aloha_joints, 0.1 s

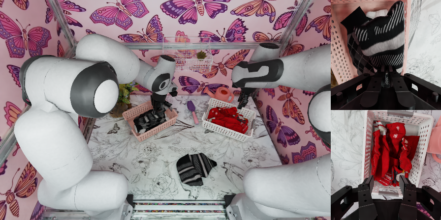R joints -10 -9 7 -141 1 132 -121, 463 -331 232, 0 -1 -100, 95 -31 0, 46. L joints -2 11 -23 -127 15 124 -20, 460 123 161, -12 21 -97, -86 -51 0, 5. Camera -136 61 890, 64 1 -77, 1 -100 0
[-0.034, 0.190, -0.404, -2.211, 0.256, 2.166, -0.347, 0.06, -0.176, -0.152, 0.120, -2.452, 0.017, 2.303, -2.109, 0.54]

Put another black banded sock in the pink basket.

[-0.046, 0.276, -0.386, -2.192, 0.311, 2.215, -0.389, 0.00, -0.176, -0.152, 0.120, -2.452, 0.017, 2.303, -2.109, 0.54]
